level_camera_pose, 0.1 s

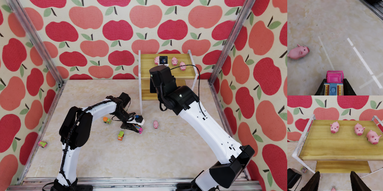R 76 504 504, 0 45 89, 100 -1 0, 52. L -32 828 420, 67 67 -31, -43 0 -90, 28. Camera 890, 0 78 63, 100 0 0
R519626376500545589600499500052 L492707355567567469457500410028

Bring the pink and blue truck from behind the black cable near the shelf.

R519626376500545589600499500053 L494705350568562461451499413023
